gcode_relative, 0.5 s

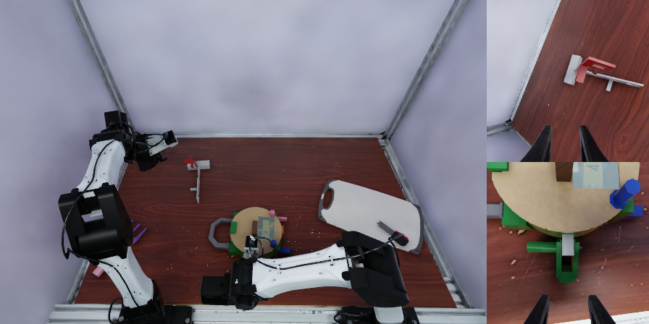R 103 40 72, 49 -8 -87, -9 -100 5, 35. L 449 336 205, 57 -37 -74, -81 -39 -43, 29. Camera -155 47 862, 66 2 -75, 1 -100 -2

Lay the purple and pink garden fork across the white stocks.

T1 G91 G1 X0.0 Y0.0 Z0.0 A0.0 B0.0 C0.0 S34.0
T2 G91 G1 X-29.0 Y30.2 Z18.8 A-6.5 B5.6 C18.4 S29.3
